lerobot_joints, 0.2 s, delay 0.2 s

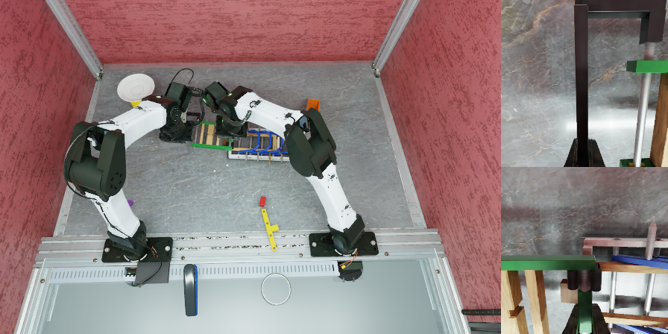R joints 45 129 110 -57 6 49, 364 29 62, 22 8 -97, -8 -99 -10, 12. L joints -20 101 69 -44 -7 -15, 353 195 69, 26 3 -97, -7 -100 -5, 8. Camera -195 -17 917, 46 -2 -89, -3 -100 0
{"right_j1.pos": 44.6, "right_j2.pos": 129.3, "right_j3.pos": 110.0, "right_j4.pos": -57.4, "right_j5.pos": 5.9, "right_j6.pos": 48.9, "right_grip.pos": 12, "left_j1.pos": -20.4, "left_j2.pos": 101.0, "left_j3.pos": 69.2, "left_j4.pos": -43.9, "left_j5.pos": -6.7, "left_j6.pos": -15.0, "left_grip.pos": 8}

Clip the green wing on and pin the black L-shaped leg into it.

{"right_j1.pos": 44.6, "right_j2.pos": 129.3, "right_j3.pos": 110.0, "right_j4.pos": -57.4, "right_j5.pos": 5.7, "right_j6.pos": 49.2, "right_grip.pos": 0, "left_j1.pos": -20.8, "left_j2.pos": 99.9, "left_j3.pos": 68.1, "left_j4.pos": -45.3, "left_j5.pos": -6.2, "left_j6.pos": -14.8, "left_grip.pos": 0}
